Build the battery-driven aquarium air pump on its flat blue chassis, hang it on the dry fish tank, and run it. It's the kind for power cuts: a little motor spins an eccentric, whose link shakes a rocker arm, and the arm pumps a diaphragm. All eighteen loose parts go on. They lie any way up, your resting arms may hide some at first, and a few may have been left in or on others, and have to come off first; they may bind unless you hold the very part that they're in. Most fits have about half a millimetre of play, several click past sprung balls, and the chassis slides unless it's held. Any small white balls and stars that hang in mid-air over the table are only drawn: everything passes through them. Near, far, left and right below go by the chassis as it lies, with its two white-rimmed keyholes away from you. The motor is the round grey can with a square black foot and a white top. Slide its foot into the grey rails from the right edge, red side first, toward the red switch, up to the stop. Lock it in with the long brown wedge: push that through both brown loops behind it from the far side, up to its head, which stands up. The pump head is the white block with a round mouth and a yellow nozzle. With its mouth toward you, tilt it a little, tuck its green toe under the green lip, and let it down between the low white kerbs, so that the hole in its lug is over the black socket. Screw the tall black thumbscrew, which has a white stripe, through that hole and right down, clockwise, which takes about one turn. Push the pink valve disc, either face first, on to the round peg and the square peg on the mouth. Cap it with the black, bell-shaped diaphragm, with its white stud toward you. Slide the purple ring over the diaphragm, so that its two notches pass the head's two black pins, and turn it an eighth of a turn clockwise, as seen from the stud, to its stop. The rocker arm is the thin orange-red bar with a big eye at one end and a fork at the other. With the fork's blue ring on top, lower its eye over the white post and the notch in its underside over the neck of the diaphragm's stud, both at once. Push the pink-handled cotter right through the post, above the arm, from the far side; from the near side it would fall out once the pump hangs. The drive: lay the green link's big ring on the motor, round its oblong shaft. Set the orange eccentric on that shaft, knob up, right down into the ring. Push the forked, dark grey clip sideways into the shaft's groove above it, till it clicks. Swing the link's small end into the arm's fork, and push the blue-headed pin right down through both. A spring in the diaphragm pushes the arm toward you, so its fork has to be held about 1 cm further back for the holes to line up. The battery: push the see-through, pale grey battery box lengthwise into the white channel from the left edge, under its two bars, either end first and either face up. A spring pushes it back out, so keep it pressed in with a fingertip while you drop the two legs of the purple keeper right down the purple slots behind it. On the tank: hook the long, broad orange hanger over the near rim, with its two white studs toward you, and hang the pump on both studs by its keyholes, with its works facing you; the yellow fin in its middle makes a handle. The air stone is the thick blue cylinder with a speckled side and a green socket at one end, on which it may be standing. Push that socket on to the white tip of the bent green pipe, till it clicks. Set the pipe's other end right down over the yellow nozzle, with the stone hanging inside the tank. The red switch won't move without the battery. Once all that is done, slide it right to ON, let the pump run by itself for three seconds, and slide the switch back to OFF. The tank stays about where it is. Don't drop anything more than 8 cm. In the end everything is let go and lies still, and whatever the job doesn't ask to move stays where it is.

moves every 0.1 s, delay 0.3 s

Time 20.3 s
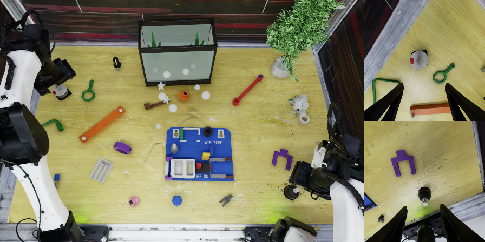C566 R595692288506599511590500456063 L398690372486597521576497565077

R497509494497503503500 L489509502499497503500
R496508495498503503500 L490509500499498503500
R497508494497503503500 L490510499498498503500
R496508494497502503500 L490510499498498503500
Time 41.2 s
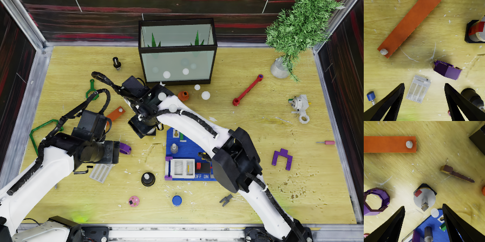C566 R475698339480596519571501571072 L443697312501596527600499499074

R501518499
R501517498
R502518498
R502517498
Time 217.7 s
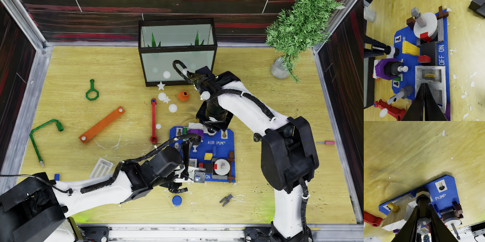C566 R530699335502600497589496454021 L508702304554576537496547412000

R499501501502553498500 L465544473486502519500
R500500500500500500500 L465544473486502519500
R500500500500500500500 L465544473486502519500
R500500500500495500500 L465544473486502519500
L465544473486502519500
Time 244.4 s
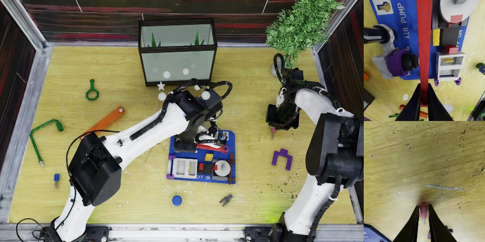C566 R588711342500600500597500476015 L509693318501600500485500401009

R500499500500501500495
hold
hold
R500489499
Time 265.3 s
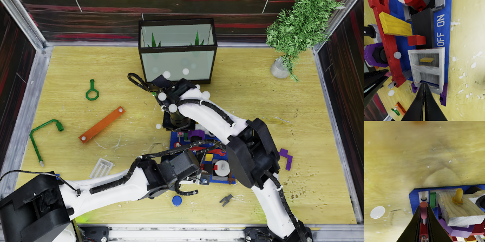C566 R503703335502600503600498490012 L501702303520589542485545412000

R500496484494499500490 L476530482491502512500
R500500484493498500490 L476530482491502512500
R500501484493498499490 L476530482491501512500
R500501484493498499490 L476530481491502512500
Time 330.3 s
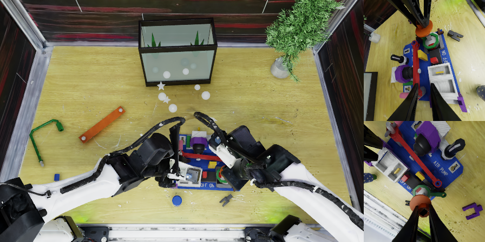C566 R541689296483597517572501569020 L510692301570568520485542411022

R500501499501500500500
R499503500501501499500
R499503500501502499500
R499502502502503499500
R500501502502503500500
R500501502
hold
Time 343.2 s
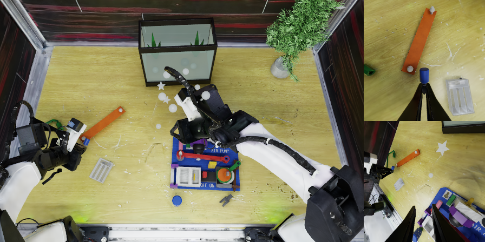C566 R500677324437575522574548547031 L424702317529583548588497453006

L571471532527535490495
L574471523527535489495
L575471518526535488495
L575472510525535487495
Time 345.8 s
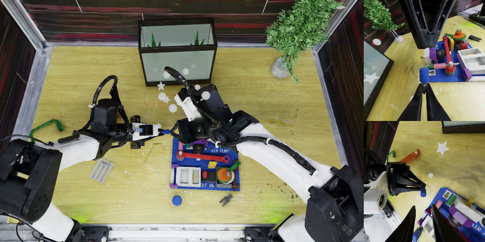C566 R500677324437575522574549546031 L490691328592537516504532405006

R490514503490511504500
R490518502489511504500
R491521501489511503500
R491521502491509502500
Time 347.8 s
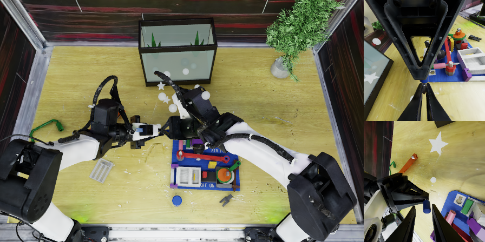C566 R493683327435572523576560525031 L490691328591537516504531405006

R501502499
hold
hold
hold
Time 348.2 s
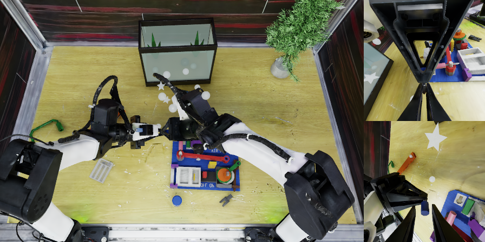C566 R492685327436573523577560523031 L490691328591537516504531405006

R502501501
R503502502
R503502502500500500487
R503502502500500500487
R503501502500500500493
R502501502
R502500502
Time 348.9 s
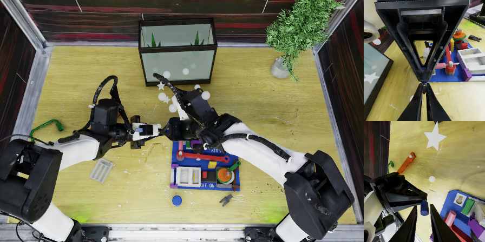C566 R492685326436573522577560523022 L490691328591537516504531405006

hold
R501500501500500500491
R501500501500500500491
R501500501500500500495
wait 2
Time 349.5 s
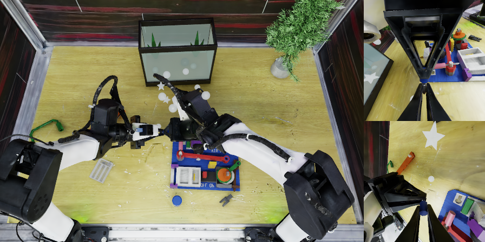C566 R493686326436574522577560523014 L490691328591537516504531405006

R501500501500500500505
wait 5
L500500499500500500516
L501500499500500500516
L500500499500500500513
R498500498 L500500499
R497500497 L494497499
R498500497 L490496499
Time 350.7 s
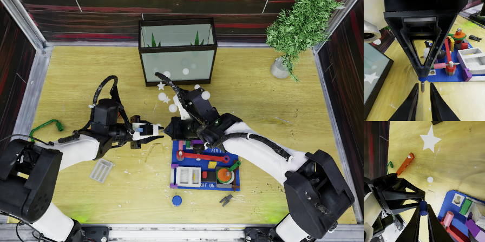C566 R493686327436574523577560522014 L490691328591537516504531405020

L487495497
L487494497
L489494495
L490495494
L490496494
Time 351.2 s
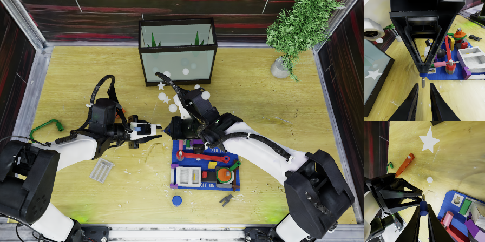C566 R494686327436574523577560522014 L488690328591537517505531405020

L490495494
L491496494
L494497494
L497498495
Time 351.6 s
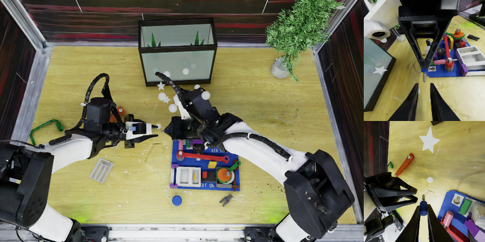C566 R493686327436574523577560522014 L484689328591537517505531405020

L498498496
L498498496
L498498496
L499498497
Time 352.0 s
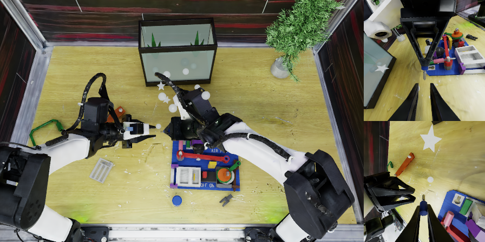C566 R493686327436574523577560523014 L483688327591537517505531405020

L499498498
hold
hold
hold
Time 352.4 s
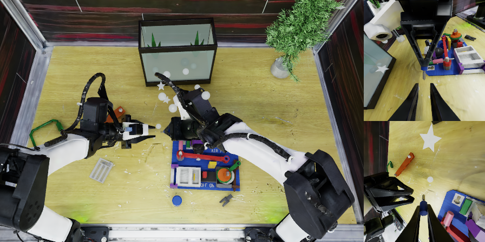C566 R493686327436574523577560523014 L483688327591537516504531405020

hold
R504496504501502501500
R509492507501503501500
R514489510501505501500
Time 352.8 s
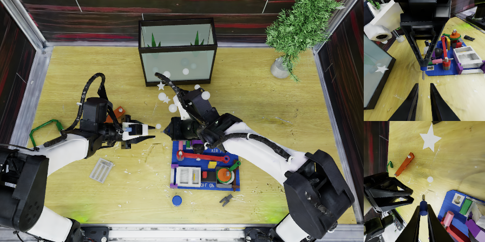C566 R493686327436574523577560523014 L483688327592537516504531405020

R517485513501507502500
R521482514501509502500
R522480512501510502500
R523481510500510501500
R524483509499510500500
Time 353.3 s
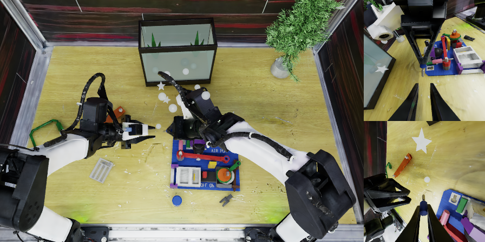C566 R495686328437574523578559520014 L483688327592537516504531405020

R525486508498510500500 L506496499493494501500
R526487507498511499500 L512491497487489501500
R526487505498511499500 L522491495475482502492
R527488504497512499500 L530494493466476502492
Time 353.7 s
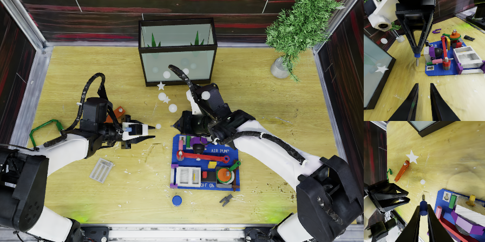C566 R501683331439574528579560513014 L483688327592537516504531405020

R529490502496513498500 L533502493461472501492
R531491500494514498500 L531506493459468501500
R545494492489521495500 L529509494459466500500
R559496486485527493500 L528508494460465499500
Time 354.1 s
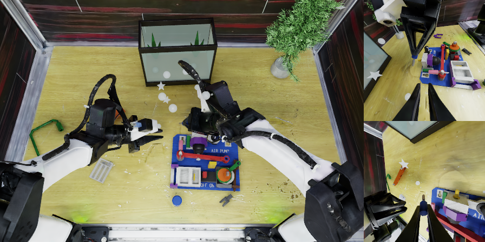C566 R509680332444576531581559502014 L491683322590541518515510402013

R571499473480534489500 L526508494462463497491
R577501463476538487500 L526507494463462496491
R574505450473538484500 L526507494465462495500
R572509441471537482500 L525508494467461494500
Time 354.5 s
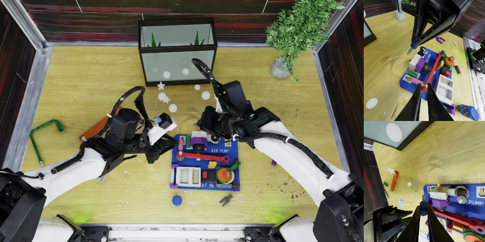C566 R519679331451581533582555485014 L501684317585549520535477409010

R560511436472531480500 L524510493470463494500
R552511434473526479500 L525513493473465495500
R532512444477515481500 L521520496479472498500
R516513454481506483500 L518524499484478500500
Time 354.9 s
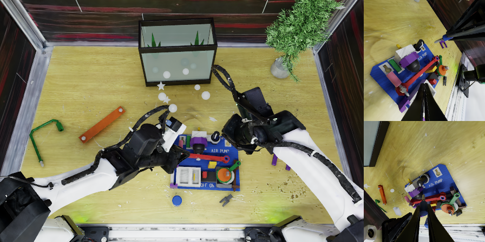C566 R539679320473593527576538446014 L510688309579557524558447438000

R507516470487502488500 L517518509492484500500
R508521483492502491500 L518511515498488498500
R511517491495504493500 L520507518502492498500
R508509496498503495500 L520507517503494498500
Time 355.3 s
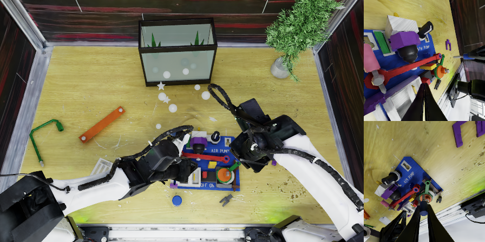C566 R548682304492599508569512429014 L516694301573564525569434469000

R505502500500502497500 L516504514504495498500
R505501500500501497500 L512500511504496498500
R505501499499501497500 L508497510504496498500
R506501498499501497500 L508497510504496499500
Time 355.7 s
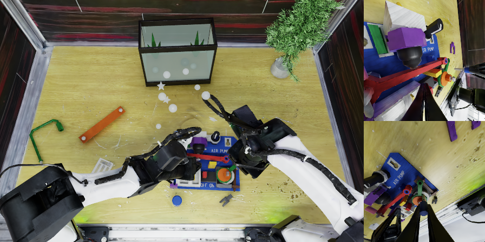C566 R549687300497600502569503428014 L520700303570566526571434477000

R505501498499501497500 L507498509504497499500
R504501497498501498500 L507498509504497499500
R504501497 L506499507503497499500
R502501497 L503500505502498500500
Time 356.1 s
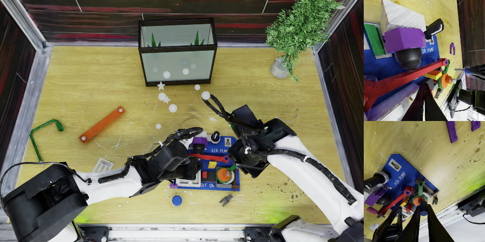C566 R549687301498600503569504427014 L521700304570566527571433478000

R502500499 L502500503
hold
hold
hold
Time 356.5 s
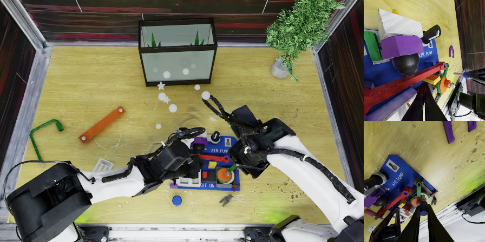C566 R550688300499600501568502427014 L523700306570564530571433477000

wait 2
R499503501 L501502502
R500507501500500499500 L502504506
R500511501 L502503506500499500500
R500514502 L502502504
R500513503 L501499502500498499500
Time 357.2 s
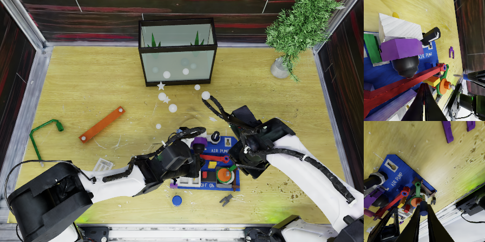C566 R550688299500600501568501427014 L523700306570564531571434477000

R500512504 L501499504
R499508505 L500499505500497499500
R499505505 L500499504500497500500
R497502509 L499499504500497500500
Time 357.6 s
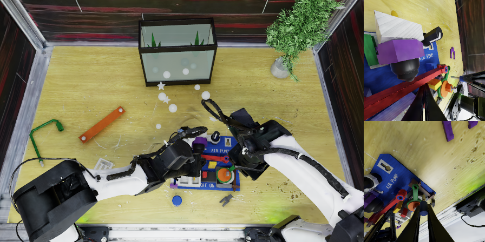C566 R550691299501600499568498427014 L524701307570565531571434478000

R496502512502501500500 L499499505501496500500
R496501512 L499499504501497500500
R494498514 L499500504501497500500
R492495516504500501500 L499500504
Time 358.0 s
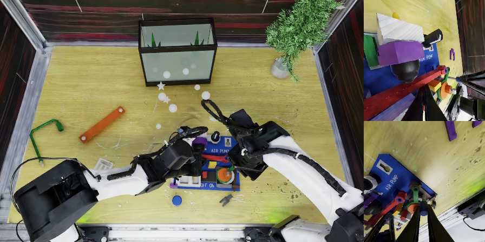C566 R550693299501600499568499427014 L524701308569564532571433479000

R491494517504500502500 L499499505
R490495516504500502500 L499499504501497500500
R490495515504500502500 L499499504
R489495514504500502500 L500500503
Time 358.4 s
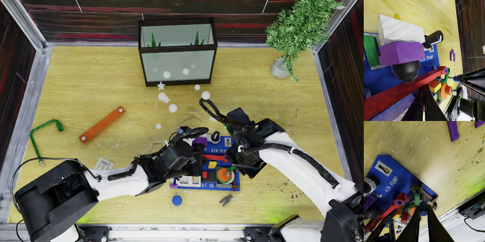C566 R550694300502600497568496427014 L524701308569564534572433480000

R491495513504501501500 L500500502
R493496510504501501500
R494496509504501501500
R494496508503500502500
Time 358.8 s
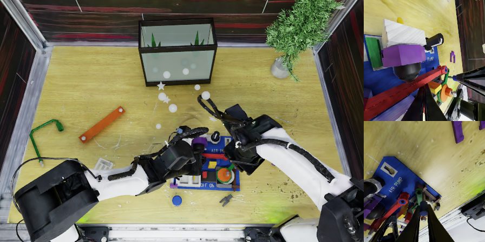C566 R548694303502600497568497427014 L524701309568564535572433482000

R494496508503500502500
R494496508503500502500
R495496507503500502500
R496497504
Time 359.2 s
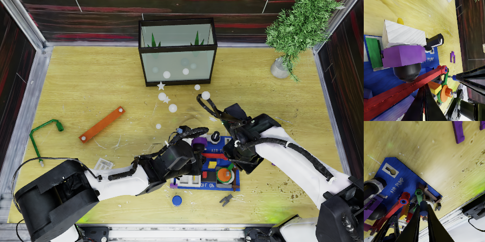C566 R548694303503600498568497426014 L524701309568564536572433482000

R498499501
hold
hold
hold
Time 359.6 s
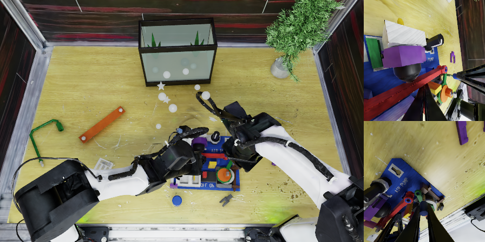C566 R547693305501600500568499426014 L524701309568564536572433482000

hold
R497499500
R495499501
R493499503
R493500504
R493501503
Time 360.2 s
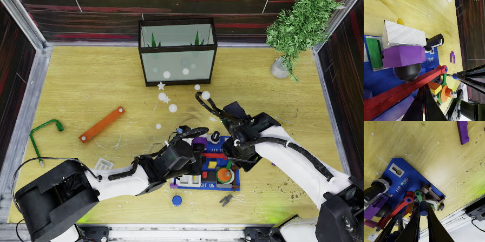C566 R547693305501600501568500426014 L524701309568564536572433482000

R493502503
R495501501
R498501500
hold
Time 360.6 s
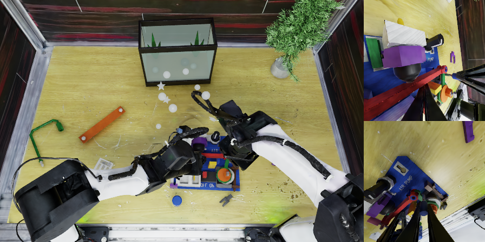C566 R544693307501600501568501427014 L524701309568564536572433482000

hold
hold
R503501499499499499500
R507501498500500498500
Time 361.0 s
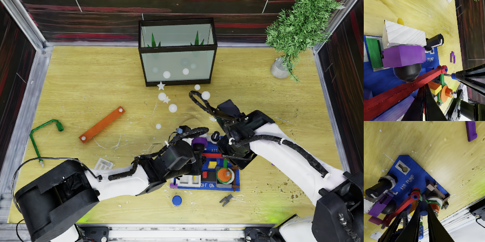C566 R543693307501600502568501426014 L524701309568564536572433482000

R507501498
R507501498
R506497498
R506493497
R505488497
R504484498
R504482499
R504482499
R504487497
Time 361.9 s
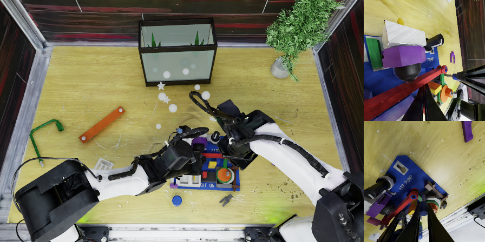C566 R544692307502600501568499426014 L524701309568564536572433482000

R504490498
R502494502
R499494506
R499495506
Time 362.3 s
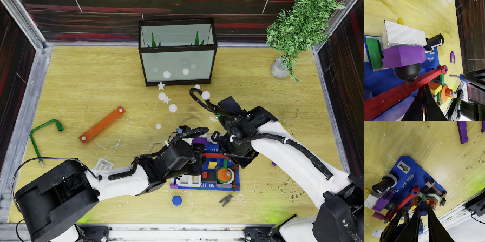C566 R544689307502600501568499426014 L524701309568564536572433482000

R499498507
R499501506
R498502507
R498501508
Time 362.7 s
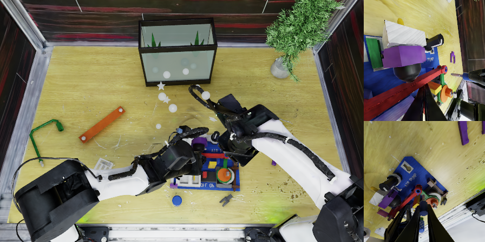C566 R543687308501600502568501426014 L524701309568564536572433482000

R498501508
R499501507
R500501504
R502501502
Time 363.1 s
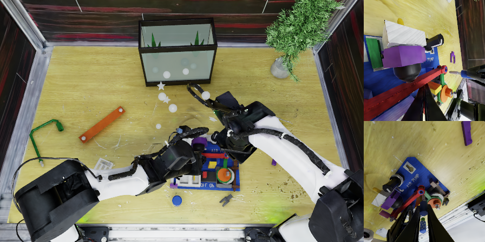C566 R542687310501600502568501426014 L524701309568564536572433482000

R502500502
R502500502
R502500501
R502501500
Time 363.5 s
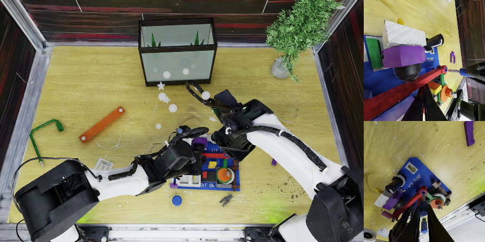C566 R541688311501600502568500426014 L524701309568564536572433482000

hold
hold
hold
hold
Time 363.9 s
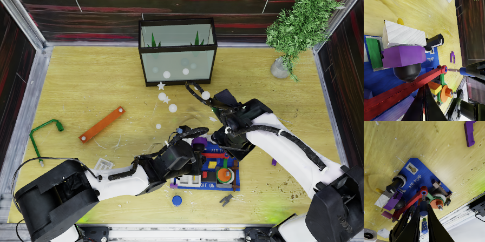C566 R541687312502600502568500426014 L524701309568564536572433482000

hold
R500503500
R500506501
R500506501
R500508501499499500500
R500510501
R501510500
R501510500
R501512499
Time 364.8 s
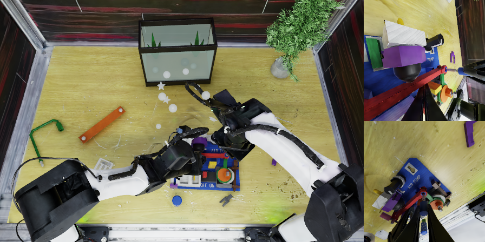C566 R541688312503600501568499427014 L524701309568564536572433482000

R501511499
R501509499
R501507499
R501506499
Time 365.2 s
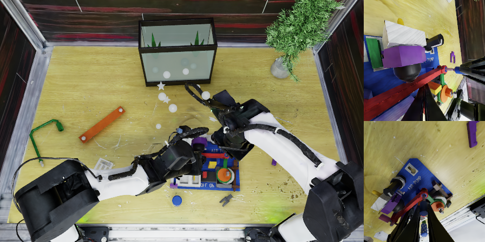C566 R541690312503600501568499427014 L524701309568564536572433482000

R501506499
R501506499
R500505499
R500503499
hold
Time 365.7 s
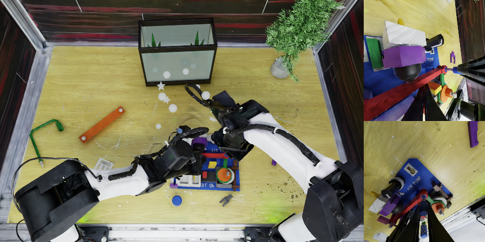C566 R541691312503600501569499427014 L524701309568564536572433482000

hold
hold
R500503499
R501505499
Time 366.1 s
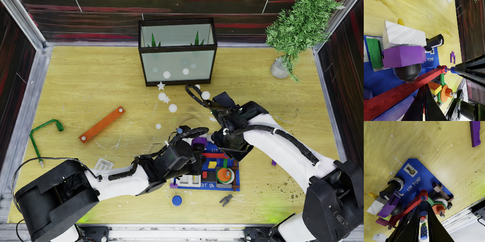C566 R541692312503600501568499427014 L524701309568564536572433482000

R501507500
R501507500499500501500
R501507500
R501508500
R501508499498500499500
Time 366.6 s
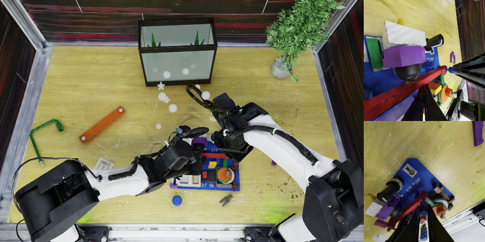C566 R541693312502600501568499427014 L524701309568564536572433482000

R502508498
R502506498
R502504498
R502504498
